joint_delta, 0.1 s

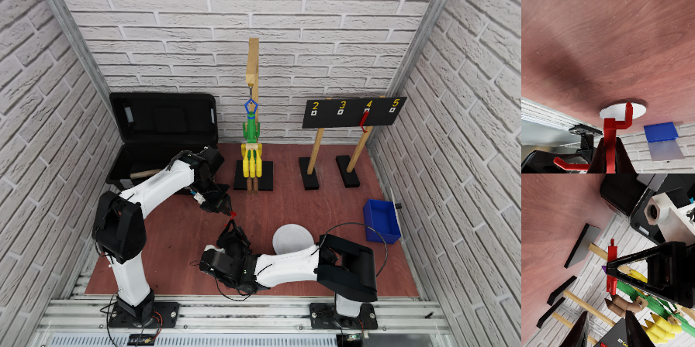R joints 79 100 54 4 68 -80, 230 34 155, 96 8 -26, 19 52 83, 35. L joints -28 108 91 -68 28 -92, 293 62 139, -17 -46 -87, 90 -44 6, 8. Camera -140 -39 904, 62 -1 -79, 0 -100 1

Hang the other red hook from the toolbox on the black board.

R470526499593475455501 L500503500502499504492
